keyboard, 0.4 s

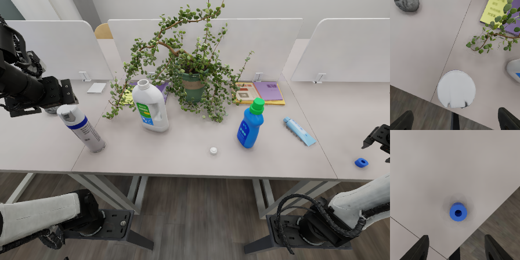R 592 461 284, 21 96 16, 62 0 -78, 63. L -400 302 353, -19 85 49, 93 0 37, 93. Camera 548, -1 77 64, 100 1 0

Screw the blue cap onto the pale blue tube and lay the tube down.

R> d11 f33 w5 i1 l1 x1
